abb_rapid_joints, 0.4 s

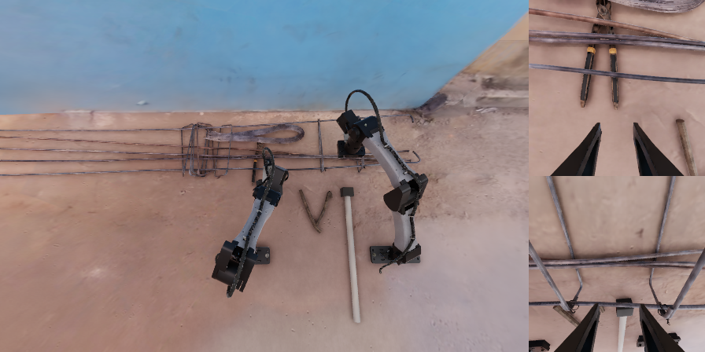R joints 26 138 134 -89 2 26, 408 -118 109, -5 -6 -100, 0 -100 6, 51. L joints -24 81 49 -35 -11 -26, 294 211 88, 42 1 -91, 6 -100 1, 42. Camera 70 229 1076, 25 0 -97, -1 -100 0
T_ROB_R: MoveAbsJ [25.9,138.5,133.8,-89.2,2.1,26.3], vmax, fine, tool0;
T_ROB_R: g_MoveTo 51.1;
T_ROB_L: MoveAbsJ [-24.4,81.2,48.5,-35.0,-10.6,-26.0], vmax, fine, tool0;
T_ROB_L: g_MoveTo 42.1;

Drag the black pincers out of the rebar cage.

T_ROB_R: MoveAbsJ [25.8,138.6,134.8,-90.3,-1.5,25.8], vmax, fine, tool0;
T_ROB_R: g_MoveTo 52.3;
T_ROB_L: MoveAbsJ [-24.5,81.4,47.4,-34.2,-11.8,-26.6], vmax, fine, tool0;
